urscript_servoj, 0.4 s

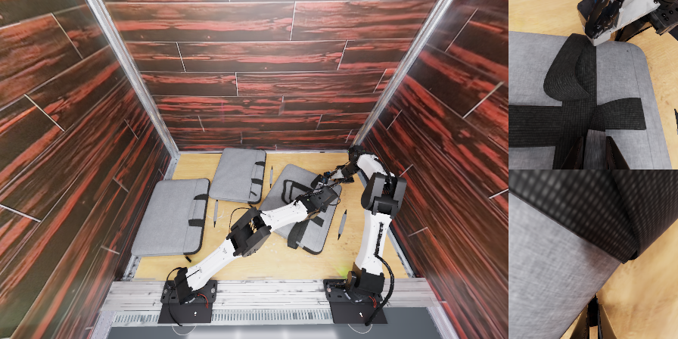R joints -14 142 120 -60 -9 -110, 503 -409 15, 18 11 -98, 98 9 19, 10. L joints -62 149 128 -22 -19 -25, 362 -252 72, 62 -45 -65, -51 -85 10, 19. Camera -46 59 801, 63 0 -78, -1 -100 -1
servoj([-0.2491, 2.4862, 2.1027, -1.0415, -0.1520, -1.9213]) # right
rq_move(228) # right
servoj([-1.0838, 2.5946, 2.2368, -0.3886, -0.3399, -0.4441]) # left
rq_move(204) # left

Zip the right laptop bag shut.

servoj([-0.2662, 2.4929, 2.1267, -1.0723, -0.1687, -1.9011]) # right
rq_move(255) # right
servoj([-1.0804, 2.6066, 2.2237, -0.3626, -0.3358, -0.4540]) # left
rq_move(255) # left
